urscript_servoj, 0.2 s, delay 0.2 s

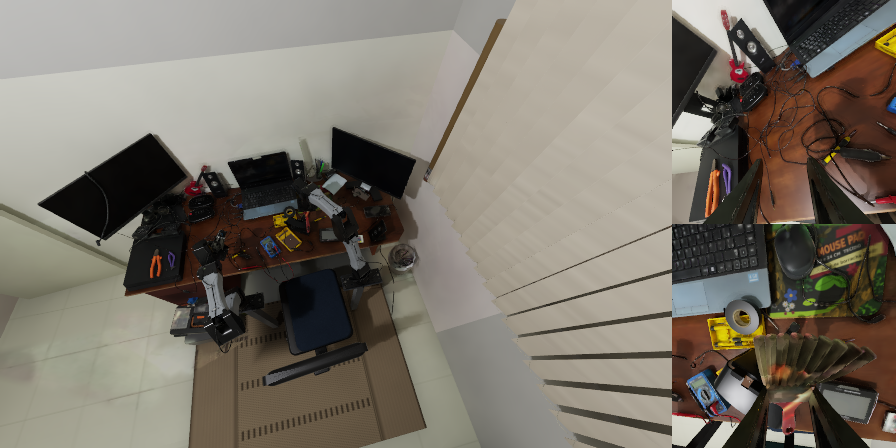R joints 28 117 107 -63 1 31, 408 -90 147, 28 12 -95, -3 -99 -14, 40. L joints 16 42 33 -25 7 44, 270 366 184, 82 11 -56, -24 -82 -52, 46. Camera -348 -103 1239, 50 -10 -86, -21 -98 -1
servoj([0.4963, 2.0346, 1.8745, -1.1045, 0.0242, 0.5453]) # right
rq_move(144) # right
servoj([0.2861, 0.7297, 0.5785, -0.4412, 0.1301, 0.7618]) # left
rq_move(129) # left

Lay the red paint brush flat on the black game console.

servoj([0.6242, 2.0630, 1.9837, -1.0547, 0.0410, 0.9108]) # right
rq_move(255) # right
servoj([-0.0051, 0.5681, 0.4596, -0.3256, 0.0449, 0.7084]) # left
